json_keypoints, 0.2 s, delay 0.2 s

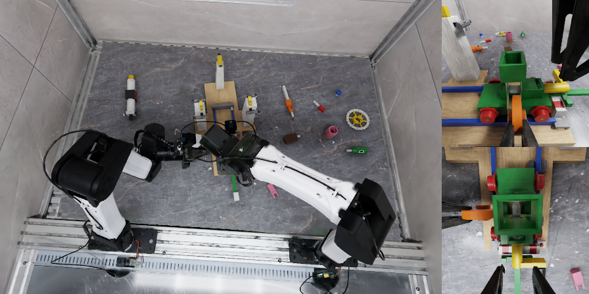R 242 -14 97, 25 4 -97, 18 -98 1, 32. L 290 64 61, 17 -96 -21, -98 -18 0, 8. Camera 23 20 829, 34 1 -94, 6 -100 1
{"right": {"points": [211.9, -18.2, 212.8, 237.7, 11.8, 96.6, 246.9, -38.9, 97.0]}, "left": {"points": [268.7, 179.3, 85.5, 275.7, 61.2, 60.8, 303.5, 66.2, 60.8]}}

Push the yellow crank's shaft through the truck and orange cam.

{"right": {"points": [218.3, -16.4, 190.3, 243.8, 13.3, 74.0, 253.0, -37.1, 74.5]}, "left": {"points": [268.7, 179.3, 85.5, 279.8, 61.9, 60.8, 299.5, 65.5, 60.8]}}
